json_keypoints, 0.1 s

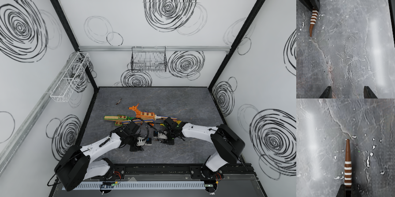R 197 -55 16, 2 36 -93, 100 -8 -1, 8. L 141 96 56, -2 -54 -84, -100 7 -2, 40. Camera -126 65 886, 64 -1 -77, 0 -100 1
{"right": {"points": [195.2, -97.5, 127.8, 183.3, -53.5, 16.0, 211.1, -55.7, 15.6]}, "left": {"points": [143.4, 160.6, 156.4, 111.5, 97.7, 54.8, 171.2, 93.6, 56.3]}}

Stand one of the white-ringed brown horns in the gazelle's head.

{"right": {"points": [193.2, -100.6, 156.1, 187.6, -57.0, 44.0, 207.4, -59.1, 44.0]}, "left": {"points": [142.3, 174.6, 188.8, 119.4, 98.1, 94.3, 179.0, 107.9, 91.3]}}
